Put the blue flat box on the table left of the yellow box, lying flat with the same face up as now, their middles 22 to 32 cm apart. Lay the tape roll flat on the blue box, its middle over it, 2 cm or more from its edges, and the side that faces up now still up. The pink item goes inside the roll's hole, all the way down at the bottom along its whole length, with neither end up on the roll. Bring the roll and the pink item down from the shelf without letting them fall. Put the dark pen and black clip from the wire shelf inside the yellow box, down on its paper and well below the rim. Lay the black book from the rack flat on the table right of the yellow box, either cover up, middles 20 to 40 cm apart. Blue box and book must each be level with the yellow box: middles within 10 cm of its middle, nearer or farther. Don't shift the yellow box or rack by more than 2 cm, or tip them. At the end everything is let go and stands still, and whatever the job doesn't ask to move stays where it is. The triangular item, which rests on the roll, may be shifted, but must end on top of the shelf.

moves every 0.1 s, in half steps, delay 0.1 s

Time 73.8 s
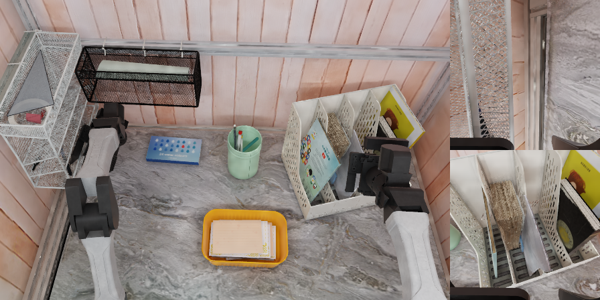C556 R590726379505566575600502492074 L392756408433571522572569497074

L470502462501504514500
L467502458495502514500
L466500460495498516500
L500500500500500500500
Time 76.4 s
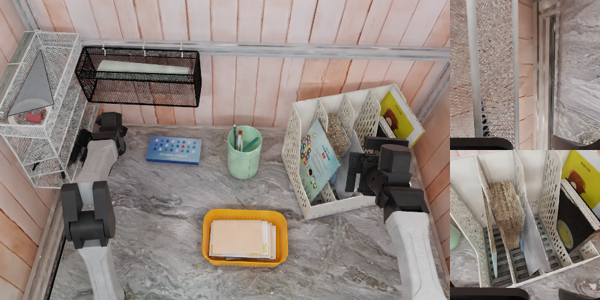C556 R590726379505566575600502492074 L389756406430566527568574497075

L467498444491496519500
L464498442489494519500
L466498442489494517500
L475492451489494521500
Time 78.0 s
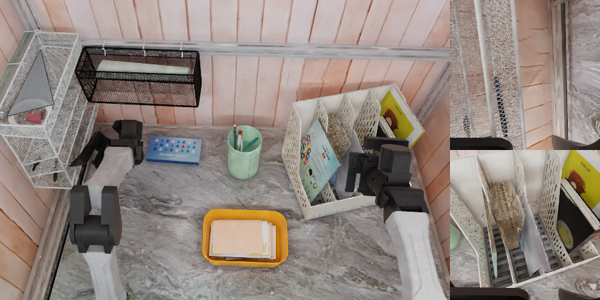C556 R590726379505566575600502492074 L395749400416549524548587491075

L505458490510496507500
L506456492510496507500
L506456494509498510500
L506456496511498509500
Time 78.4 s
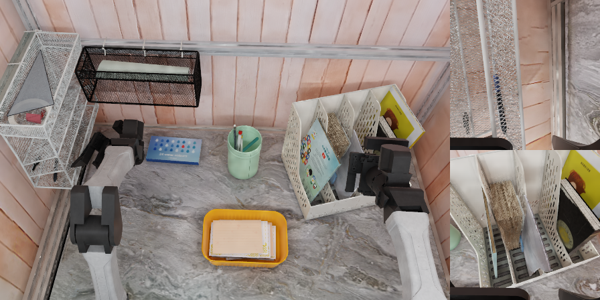C556 R590726379505566575600502492074 L395749400416549523549587492075

L504458496509498510500
L504460496508498508500
L500466496508498506500
L500476496506500504500
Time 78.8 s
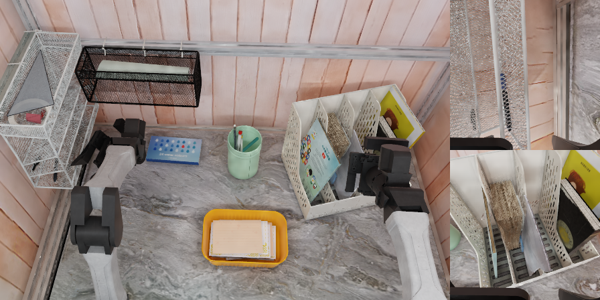C556 R590726379505566575600502492074 L396745399415546524546589495075

L500490498
hold
L500508500
L500508500
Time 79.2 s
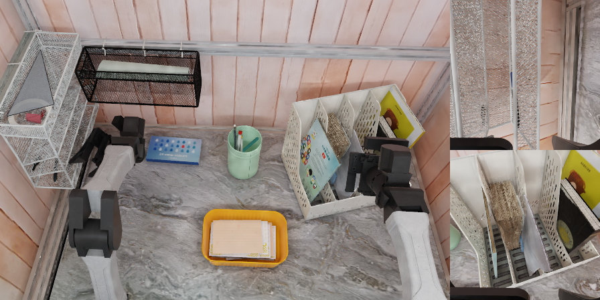C556 R590726379505566575600502492074 L396743399414544525545589498075

L500508500
L500510498
L500510498
L500510498
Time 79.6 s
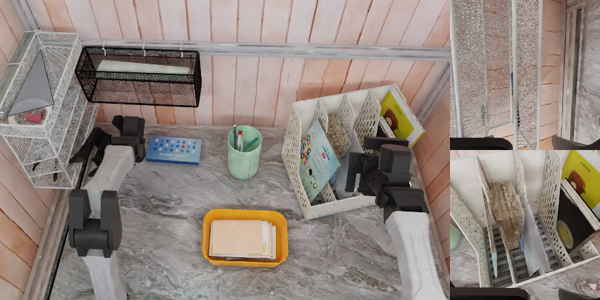C556 R590726379505566575600502492074 L396743400414544526545589498075

L500510496
L500510496
L500510498
L500506498
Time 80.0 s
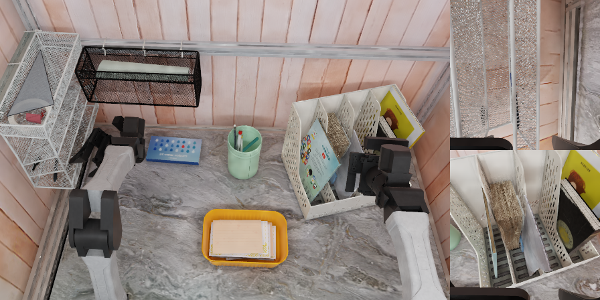C556 R590726379505566575600502492074 L396743399414544525545589497075

L500504500
L500504500
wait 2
L512500499
L522498499
L545500489504504494500
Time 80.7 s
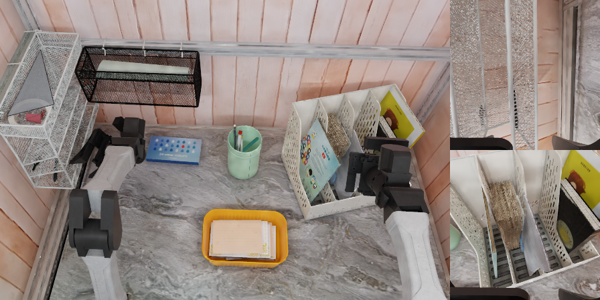C556 R590726379505566575600502492074 L397744398414545525545589493075

L561500484513506487500
L556494469531520478460
L543484455548530471460
L520470439560538464473
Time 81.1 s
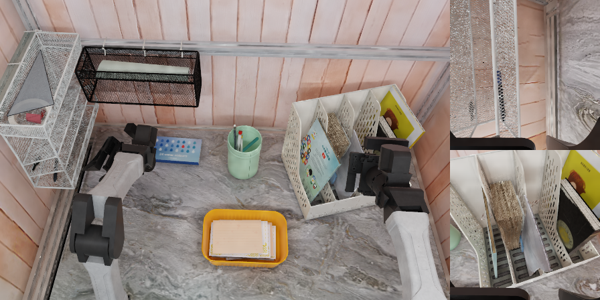C556 R590726379505566575600502492074 L406745393424548544555583506032

L506470430562546462495
L506484428558552460506
L510498431556556461500
L511506447552554459500
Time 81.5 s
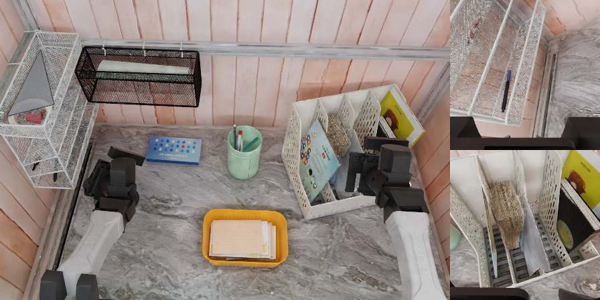C556 R590726379505566575600502492074 L405741380447536577574563522032

L509512457547552455500
L498516474539544452500
L495520482533542448500
L491528490527540442500
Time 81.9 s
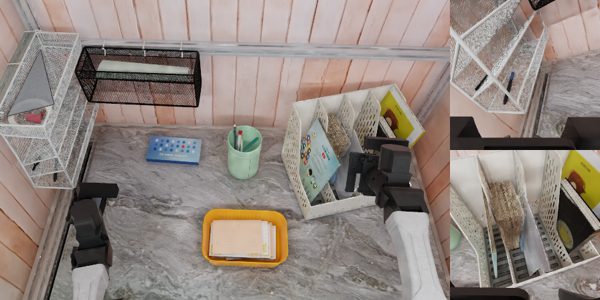C556 R590726379505566575600502492074 L399742373462526589587543524032

L491536490524540440500
L482516501525540444500
L472502508525542450500
L463498520521538457500
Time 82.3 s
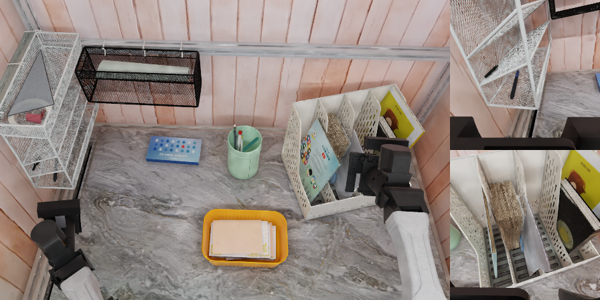C556 R590726379505566575600502492074 L389745371477519595596518520032

L458496529516536463500
L473488546512532473500
L483478557511526483500
L491480551505514488500
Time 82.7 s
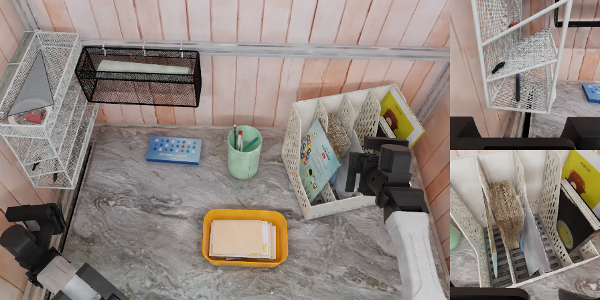C556 R590726379505566575600502492074 L383747377494514599600501506032

L486482541502504492500
L486482527
L483482517
L483484511
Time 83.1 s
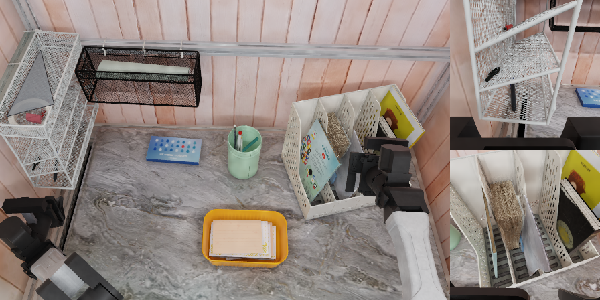C556 R590726379505566575600502492074 L383747379497515599600499503032

L483484511
L483484511
L483484511
L487488509
L492494504
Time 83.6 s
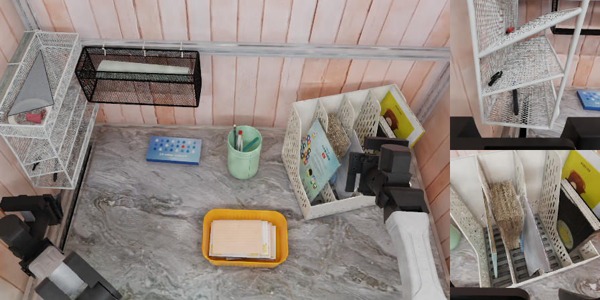C556 R590726379505566575600502492074 L382745381497513599600499504032

L496500502
hold
hold
hold
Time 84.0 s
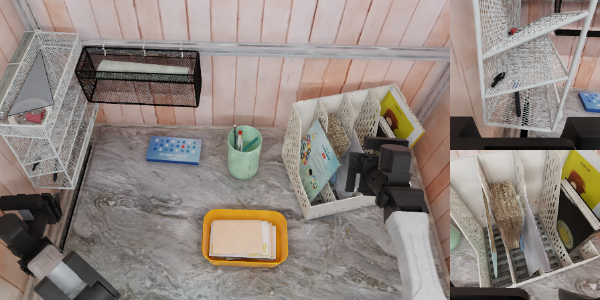C556 R590726379505566575600502492074 L381745381496514599600498504032

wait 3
L504514504500496498488
L508530506498492494488
L503532520498484494500
L500538526496476492500
L490524533498476494500
